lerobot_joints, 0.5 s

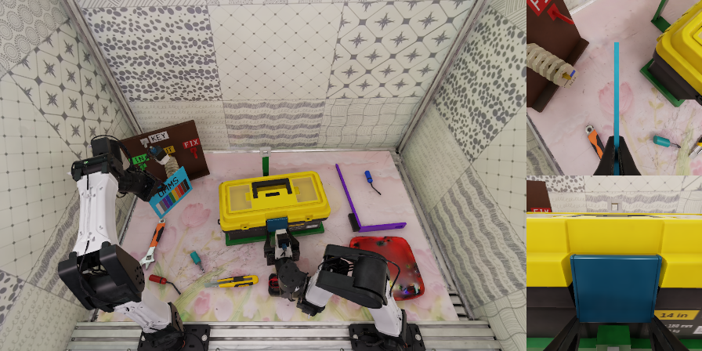R joints 68 118 33 82 59 2, 278 -3 104, 99 15 -4, 15 -99 1, 62. L joints 20 95 99 -73 27 50, 368 356 248, 45 -34 -82, -58 -81 1, 4. Camera -107 29 895, 62 2 -78, 0 -100 -2
{"right_j1.pos": 67.9, "right_j2.pos": 117.8, "right_j3.pos": 33.1, "right_j4.pos": 82.5, "right_j5.pos": 58.9, "right_j6.pos": 1.7, "right_grip.pos": 67, "left_j1.pos": 19.9, "left_j2.pos": 95.0, "left_j3.pos": 98.7, "left_j4.pos": -72.6, "left_j5.pos": 27.2, "left_j6.pos": 50.2, "left_grip.pos": 4}

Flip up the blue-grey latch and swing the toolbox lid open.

{"right_j1.pos": 74.3, "right_j2.pos": 104.2, "right_j3.pos": 31.2, "right_j4.pos": 70.7, "right_j5.pos": 66.9, "right_j6.pos": 2.2, "right_grip.pos": 61, "left_j1.pos": 19.9, "left_j2.pos": 95.0, "left_j3.pos": 98.7, "left_j4.pos": -72.6, "left_j5.pos": 27.1, "left_j6.pos": 50.2, "left_grip.pos": 0}
